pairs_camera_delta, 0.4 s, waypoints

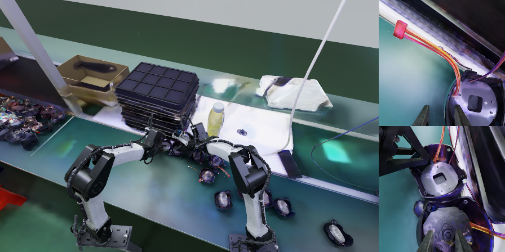R -53 120 945, -69 21 69, 41 -68 62, 24. L -189 117 961, -3 3 100, 96 -27 4, 29. Camera 844, 3 -65 -76

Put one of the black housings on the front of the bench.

R: position x=-2 y=-3 z=+3 rotation rx=+1.1 ry=-0.4 rz=+0.4 grip=-1 | L: position x=+3 y=-13 z=-1 rotation rx=+1.4 ry=+0.1 rz=-0.7 grip=-1
